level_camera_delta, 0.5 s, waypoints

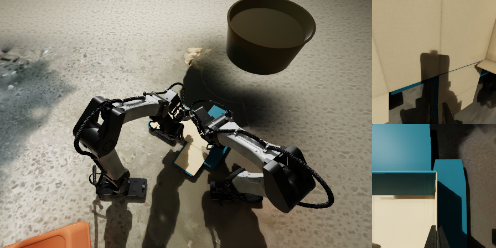R 135 760 369, 26 88 38, 83 0 -56, 2. L -25 786 366, 45 85 -27, 71 -53 -47, 14. Camera 842, 0 87 50, 100 0 0

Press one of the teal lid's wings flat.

R500500500500500500498 L482494577524499526527
